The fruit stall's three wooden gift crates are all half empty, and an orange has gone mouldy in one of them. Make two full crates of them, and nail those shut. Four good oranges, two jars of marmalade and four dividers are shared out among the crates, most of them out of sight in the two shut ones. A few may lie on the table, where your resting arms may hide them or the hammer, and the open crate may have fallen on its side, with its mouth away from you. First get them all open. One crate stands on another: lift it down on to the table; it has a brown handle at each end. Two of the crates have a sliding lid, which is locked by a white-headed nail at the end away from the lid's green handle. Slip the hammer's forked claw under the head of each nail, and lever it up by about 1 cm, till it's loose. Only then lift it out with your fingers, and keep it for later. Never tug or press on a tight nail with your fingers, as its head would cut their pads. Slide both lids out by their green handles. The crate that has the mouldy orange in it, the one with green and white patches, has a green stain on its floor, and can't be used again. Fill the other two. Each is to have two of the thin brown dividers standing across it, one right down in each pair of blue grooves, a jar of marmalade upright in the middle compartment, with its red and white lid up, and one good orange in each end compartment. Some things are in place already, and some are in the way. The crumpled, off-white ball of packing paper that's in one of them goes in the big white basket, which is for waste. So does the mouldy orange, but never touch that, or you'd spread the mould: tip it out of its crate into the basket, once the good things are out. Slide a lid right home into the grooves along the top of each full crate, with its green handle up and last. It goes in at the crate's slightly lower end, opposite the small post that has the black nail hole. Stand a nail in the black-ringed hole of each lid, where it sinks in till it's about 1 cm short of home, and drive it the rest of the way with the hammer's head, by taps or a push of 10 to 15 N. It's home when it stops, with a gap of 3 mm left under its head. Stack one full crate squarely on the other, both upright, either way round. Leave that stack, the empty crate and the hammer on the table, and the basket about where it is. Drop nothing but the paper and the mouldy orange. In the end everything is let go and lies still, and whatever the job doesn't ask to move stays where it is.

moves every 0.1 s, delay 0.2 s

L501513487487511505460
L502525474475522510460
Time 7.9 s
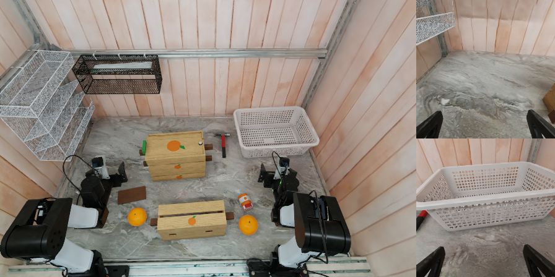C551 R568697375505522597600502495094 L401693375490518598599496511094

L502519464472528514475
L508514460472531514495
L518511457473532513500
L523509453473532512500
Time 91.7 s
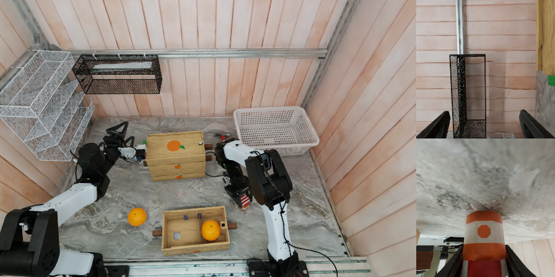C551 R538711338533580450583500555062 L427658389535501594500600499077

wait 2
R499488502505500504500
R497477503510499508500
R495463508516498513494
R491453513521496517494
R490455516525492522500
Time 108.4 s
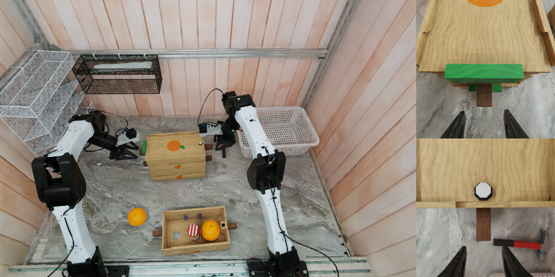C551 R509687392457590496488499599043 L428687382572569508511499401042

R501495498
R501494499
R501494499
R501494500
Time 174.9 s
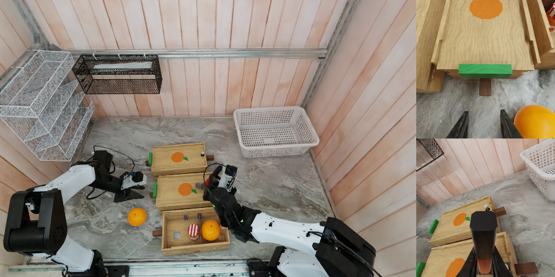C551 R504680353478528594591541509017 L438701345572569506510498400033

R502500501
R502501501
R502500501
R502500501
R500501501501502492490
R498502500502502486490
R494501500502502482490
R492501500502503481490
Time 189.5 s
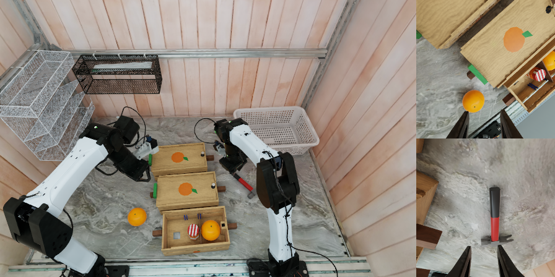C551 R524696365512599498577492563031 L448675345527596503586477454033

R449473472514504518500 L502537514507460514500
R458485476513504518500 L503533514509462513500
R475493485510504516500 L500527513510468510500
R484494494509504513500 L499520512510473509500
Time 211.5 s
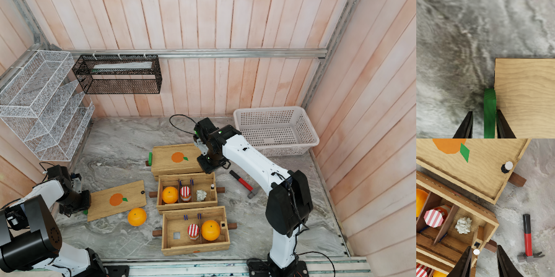C551 R500681368484596524582499558030 L377718338493598517595501532024

R482519555503497502500 L502487498499500499500
R485532548503497502500 L502474496498498499500
R491541527500497500500 L508455505503500505506
R493539516 L511437521512501513506
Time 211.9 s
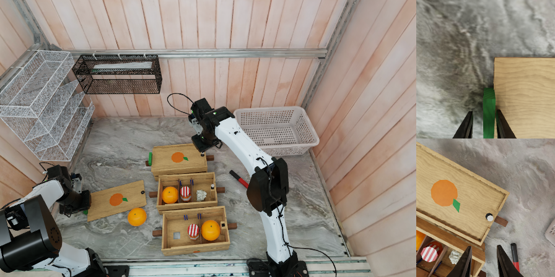C551 R495681386480593530582498558030 L378718337496599514595500531024

R494530508 L522433536518502516500
R495526504 L528438542519501516500
R495517505 L533449544517499513500
R496512504 L535454547518497512500
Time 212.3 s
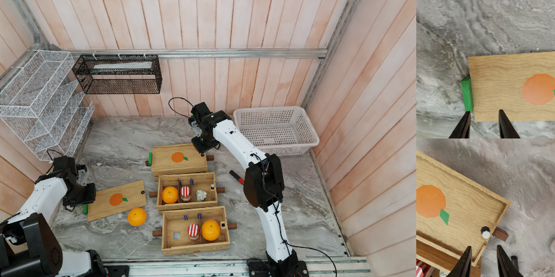C551 R494689389481594529581498559030 L389703344490596526597504522030

R496509503 L536455550520496510500
R497510502 L538457554522495508500
R498509501 L539461558523495506500
R498510501 L542461561525495504500
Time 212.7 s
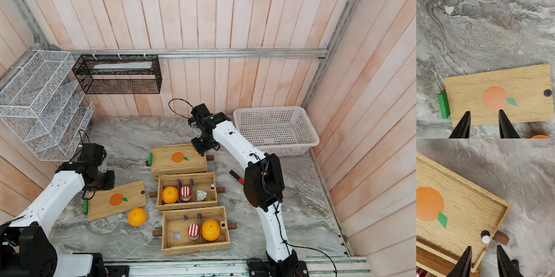C551 R494690390480593530581498559030 L406694356486592538598509515030

R498509501 L545462565528496502500
R499507501 L548461567530496500500
R499506501 L547468565531497497500
R500506500 L546472562532498495500
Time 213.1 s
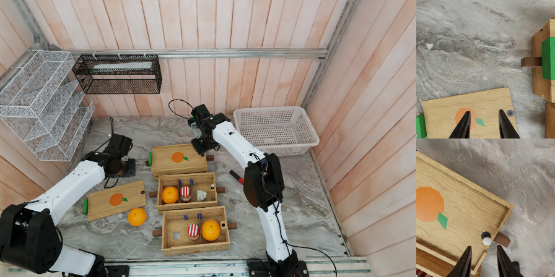C551 R493691390479593530580498560030 L424690370486585552599509511030

R500506500 L534480550529498494500
R501506500 L524485541527497494500
R500505500 L510490529522496495500
R500503500 L504491522518496495500
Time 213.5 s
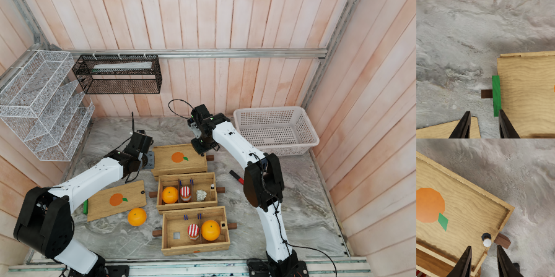C551 R493691390479593530580499560030 L437691382492574567600503508030

L502487519516496496500
L501484518514496497500
L500481517512496497500
L500481515511496498500
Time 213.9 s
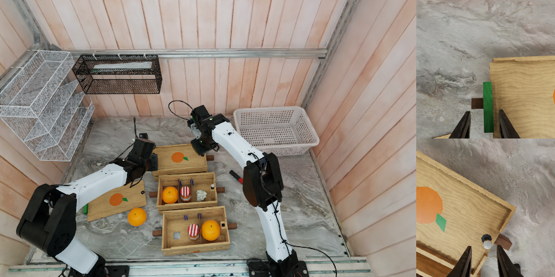C551 R493692390479593530580499560030 L439695383494570571600500508030

L499482513510496499500
L498483512509496499500
L498483511508496499500
L498483511508496499500
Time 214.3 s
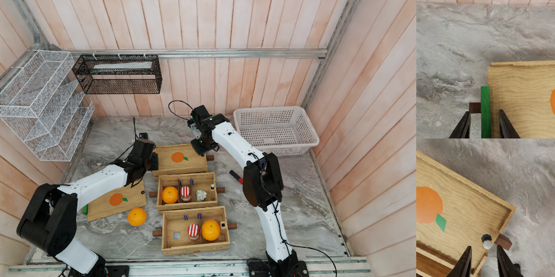C551 R493692390479593530580499560030 L439694384495568573600499508030

L498484510507497499500
L499486508506497499500
L499489506504498499500
L500491504
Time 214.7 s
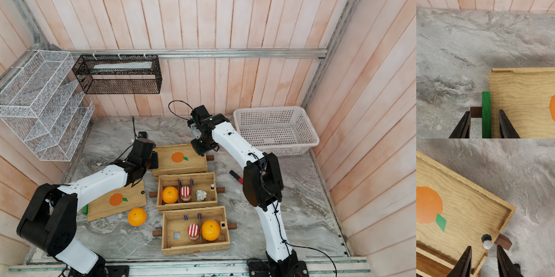C551 R493692390479593529580499560030 L438692386493565576599499510030

L501493503
L501494502
L501496501
L501498500
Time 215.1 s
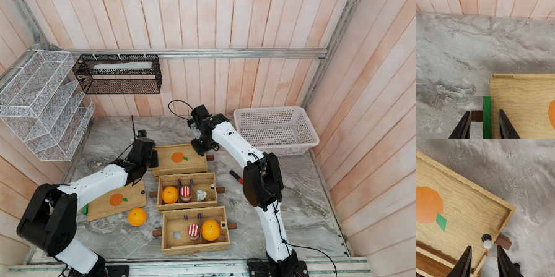C551 R493692390479593530580499560030 L438691387492563577599498512030

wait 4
R501505501 L501503499
R502509502 L502507500501501500500
R502509502 L502508500
R502513501 L501512499
R501514501 L500517497
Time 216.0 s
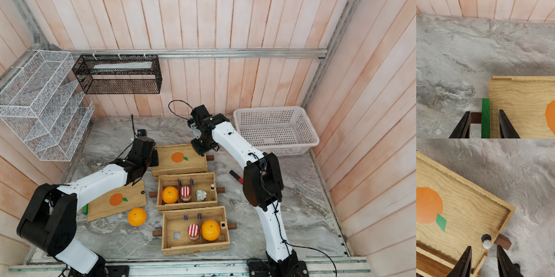C551 R493693390479593530580499560030 L439690388493561579599497511030

R500515500 L499522495497500501500
R500513501 L499523495497500502500
R500510501 L499522495497500502500
R500509501 L498524495496500502500
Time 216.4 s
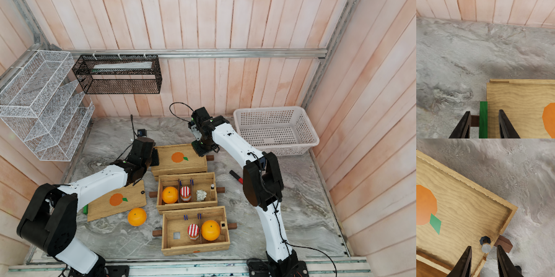C551 R494696390480594529580499560030 L439690388494560580599496511030

R500508500500500501500 L497524495496500502500
R501507500 L497523495496500502500
R501506500 L497522495496500502500
R500504500 L497520495496500502500
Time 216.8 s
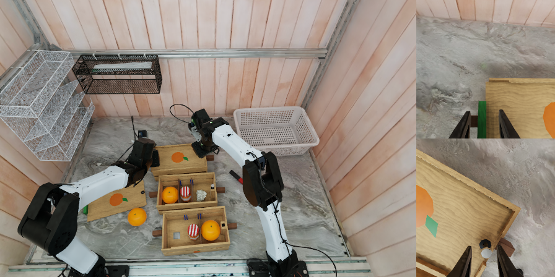C551 R494697390480594529580499560030 L440691388494560580599496511030

R500505499 L497519495496500502500
R500505499 L497520495496500502500
R500505499 L497519495496500502500
R500503499 L497517495496500502500
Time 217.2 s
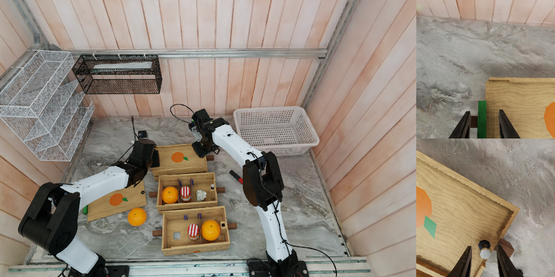C551 R494698390480594529580499559030 L439692388494560580599496511030

L498509497
L499502499
R500498500
R500497500
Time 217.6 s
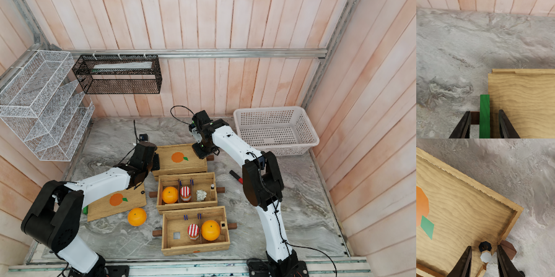C551 R494699390479594528580500560030 L439696387493563578599498511030

R500497500
R500497500
R500497500
R500497500
R500497500
R500498500500500500494 L500500500500500500494
R500498500500500500494 L500500500500500500494
R500497500500500500489 L500500500500500500489
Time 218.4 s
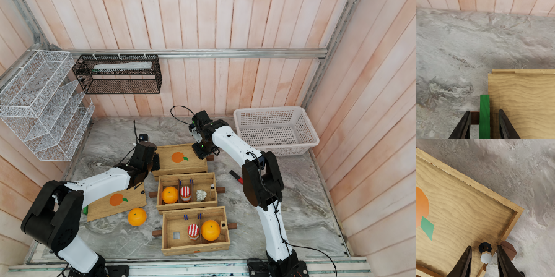C551 R494699390479594529580500560028 L439696387493563578599498511028

R500497500500500500489 L500500500500500500489
R500497500500500500489 L500500500500500500489
R500498500501500500491 L500500500500500500491
R499498500501500500493 L500500500500500500493
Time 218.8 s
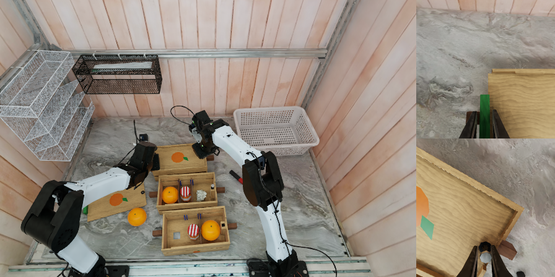C551 R494699390479594528580500559013 L439696387493562578599498511012

R499499500501500500494 L501500500500501500494
R499499500501500500495 L501500500500501500495
R499499500501500500495 L501500500500501500495
R500499501501500500504 L501500500500501500504
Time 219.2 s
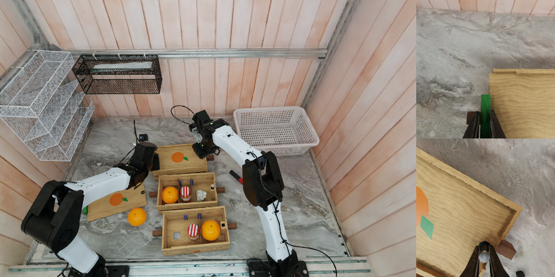C551 R494699390479594528580500559012 L439696387492562578599498512011

R500498501
hold
hold
hold
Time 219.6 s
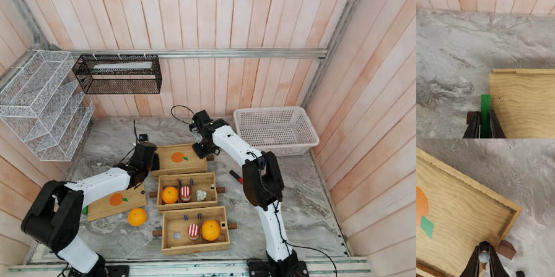C551 R494699390479594528580500559012 L439696387492562578599498511011

R501493499500500499500
R502488497499500499500
R502482497
R502478497
R502478498
R501478499
R501484499499500500500
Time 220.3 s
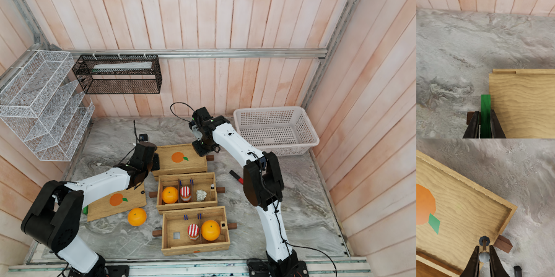C551 R494693390479594529580500559012 L439696387492562578599498511011

R501492498
R503503495496500498500
R502504496497500498500
R502506497497500498500 L494500499
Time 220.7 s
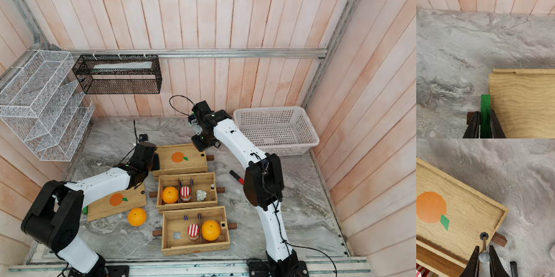C551 R494687391478593531580499559012 L439696387492562578599498511011

R502507497497500498500 L488500499
R501507497497500498500 L483500497
R501507498 L478500496
R501506499 L480500496
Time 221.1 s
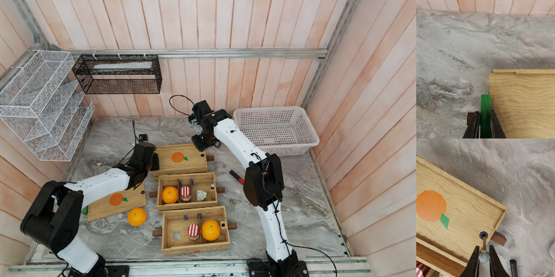C551 R494687391478593530580499559012 L438696387495562579600497509011

R501506500 L480500496
R500508500 L482500497499497500500
R500509499 L481500496499497500500
R500506500 L481500496499496501500
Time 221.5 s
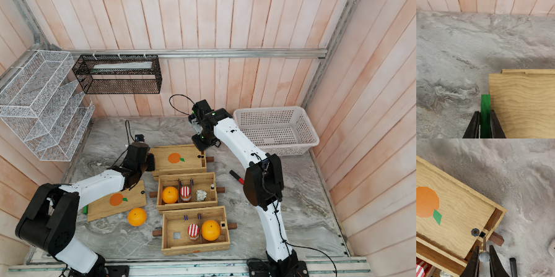C551 R494687390479593529580500559012 L434696387496561579600497507011

R499505501 L481500496499496501500
R499505501 L482499496499495501500
R498506501 L485499497499496501500
R499507500 L487500497498496501500
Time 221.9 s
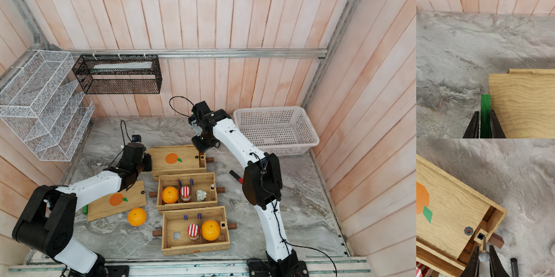C551 R494689390480594528580500559012 L432696386496561579600497507011

R499507500 L489499497498496500500
R500506501 L490499497499495500500
R499502502 L489500497499495501500
R499502502 L490499497499495500500
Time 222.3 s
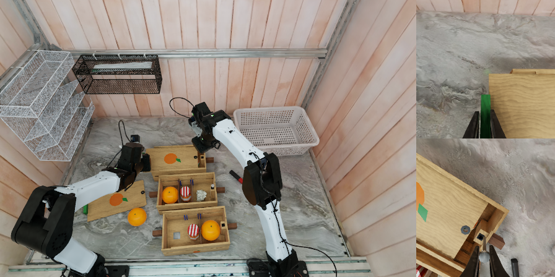C551 R494690390480594527580500559012 L431696386496561579600497507011

R499502501 L490500497499496501500
R500502501 L492499497499496501500
L494500498499497500500
R500498501 L495500499
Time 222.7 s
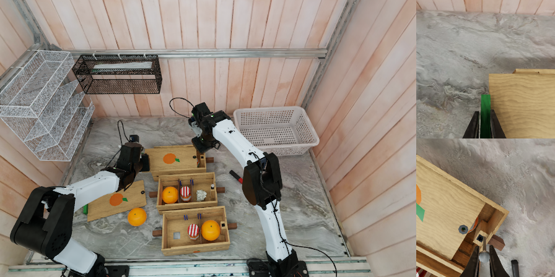C551 R494691390480594528580500559012 L430696386495562578600498508011

R500498500 L496500499
R500498500 L497500500
R500498499 L497500500
R500497499 L497500500
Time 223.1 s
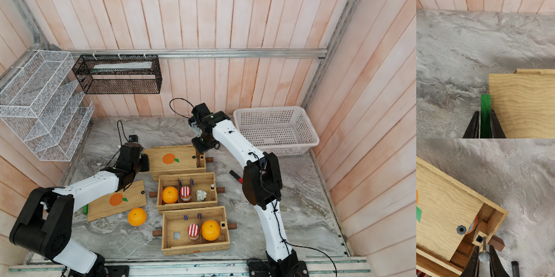C551 R494691391480594528580500559012 L429696386494562578600498509011

R500497500 L498500500
R500497499 L498500500
R500497499
R500497499
R500498499
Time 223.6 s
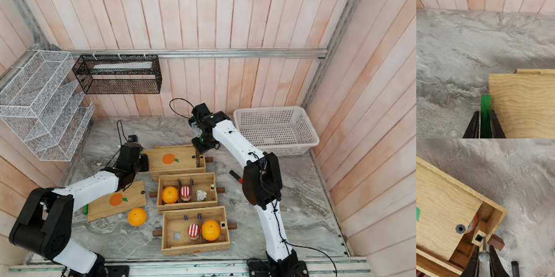C551 R494691391480594528580499559012 L429696385494563578600498510011

R499497497502501501500
R498497494503502502500
R497495493503502502500
R495490496504502503500
R495491497504501503500
R497493499503501502500
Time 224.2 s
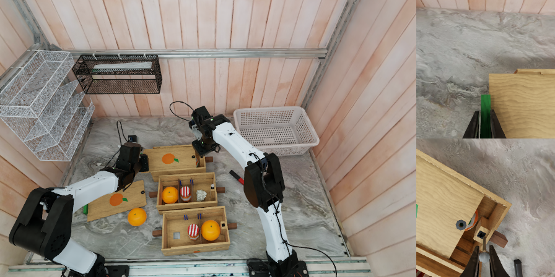C551 R494692388480594529581499558012 L429696385494563578599498510011

R498492500503501502500
R497491502503501502500
R498491502503501502500
R498491501
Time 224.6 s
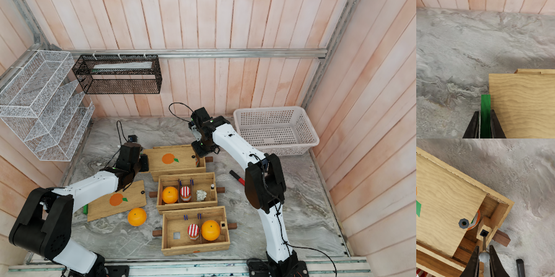C551 R494693388480594529582499558012 L429696385494563578599498510011

R498491501
R498493501
R499496501
R499499500
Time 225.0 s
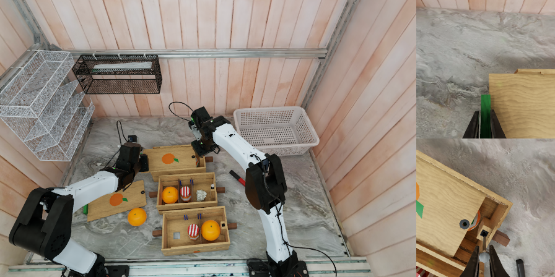C551 R493691388479593531582499557012 L429696385494563578599498510011

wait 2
R500503500
R501505501499500499500
R501506501
R500507502
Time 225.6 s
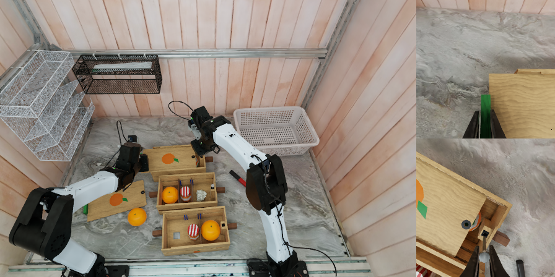C551 R493690388479592532582499557012 L428696385494563578599498510011

R500508502498500499500
R500510502
R500511502497500498500
R500513502497500498500
R500514502497500498500
R500516502496500498500
R500519502496500498500
R500521502495500497500
R500523502495500497500
R500523502495500497500
R500521502496500497500
R500518502496500498500
R500517502496500498500
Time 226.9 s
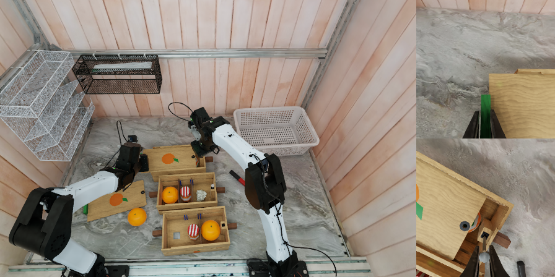C551 R493692388480593531582499557012 L428696385494563578599498510011

R500517502496500498500
R500517502496500498500
R500516502496500498500
R500514501497500498500
R501508500
hold
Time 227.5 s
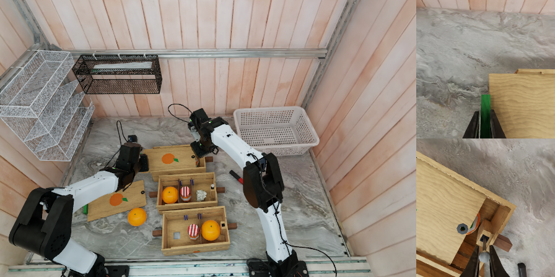C551 R493696389481594528582499557012 L428696385493563578599498510011

hold
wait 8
R500501499501499501500 L488500500500502500500
R501503499502499502500 L475499499500505501500
R501503499 L463500497500505501500
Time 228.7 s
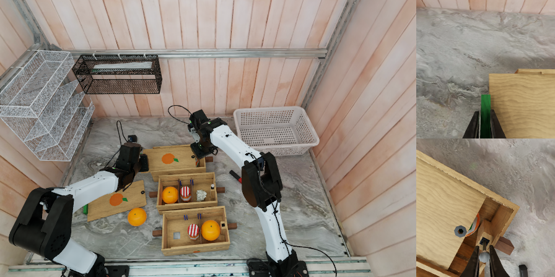C551 R493697389482594528582499557012 L428696386493563578599498510011

R501499498 L458499494501504500500
R500496497 L461499494501505500500
R500496497 L464499495501505500500
R501496497 L480498497501506500500
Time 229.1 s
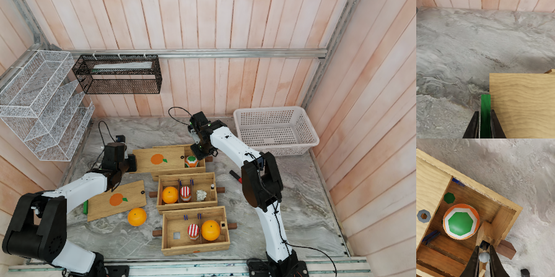C551 R493699389481594529582499557012 L412697384492564577599499511011

R501496497 L480498497502506500500
R501496497 L477497496502506500500
R501496497 L468496495502505500500
R501496497 L468495496502505500500
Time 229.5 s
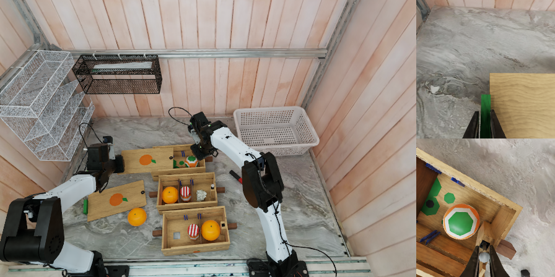C551 R493699389480593530582499557012 L401697383492564577599499511011

R501497498 L482495498502506500500
R501498498 L485495499502506501500
R501500498 L487494501503506501500
L487493502503506501500
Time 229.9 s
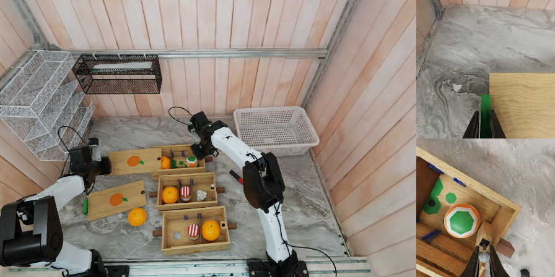C551 R492698388479593530582499558012 L390697382491564576599499513011

L493493503503507500500
L497493505503507500500
L500493506503508500500
L502493507502508500500
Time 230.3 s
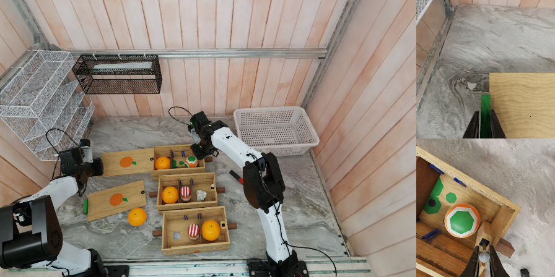C551 R493698388479593530582499558012 L382697380489564576599500515011

L503494508502508500500
L506495508502509499500
L506494509503509498500
L507492509504509498500
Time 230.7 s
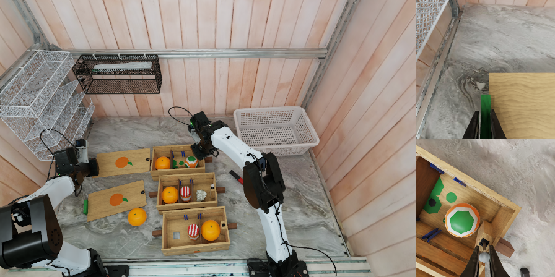C551 R493698388480593530582500558012 L378697379486565575599502516011

L509491511505509498500
L513491511505509497500
L515491512505509497500
L516490512505509497500
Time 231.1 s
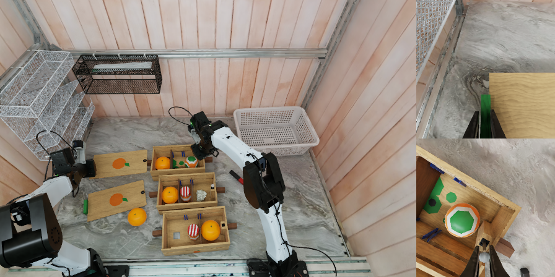C551 R493698388480593530582500558012 L376698378485565574599504517011

L516490512505509497500
L516490512505509497500
L516490512505509497500
L515492511505509497500
L512494508504507497500
L509496506503505498500
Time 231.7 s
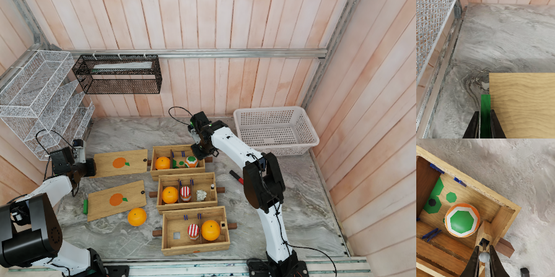C551 R493698388480593530582500558012 L377696380488564576599502514011

L506497504502503499500
L504497503
L502499502
hold
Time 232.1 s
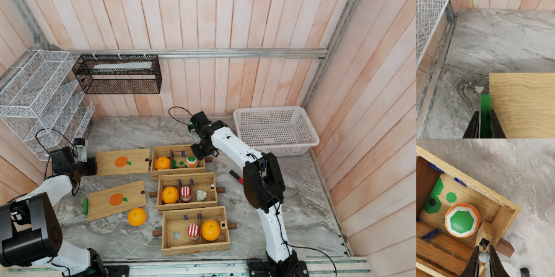C551 R493698388480593530582500558012 L379695381493563578600500509011

hold
hold
hold
R500500500500500499515
